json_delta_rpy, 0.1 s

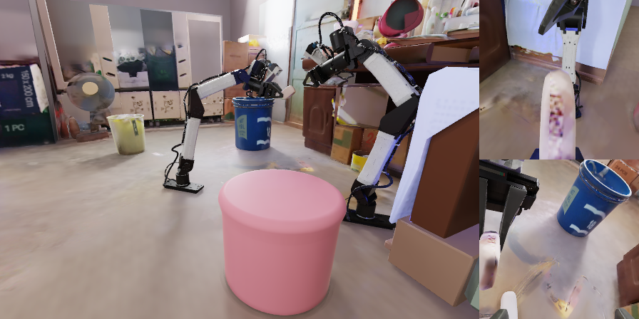R 174 -144 511, 62 70 -37, 78 -46 43, 71. L 170 -30 443, -33 -91 -27, -94 34 1, 18. Camera -900 -239 512, 88 34 -32, 36 -93 0

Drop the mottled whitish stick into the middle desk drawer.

{"right": {"position": {"x": -6.3, "y": 10.6, "z": -0.9}, "rotation": {"roll": 2.2, "pitch": 3.9, "yaw": 2.3}}, "left": {"grip": 0.00}}
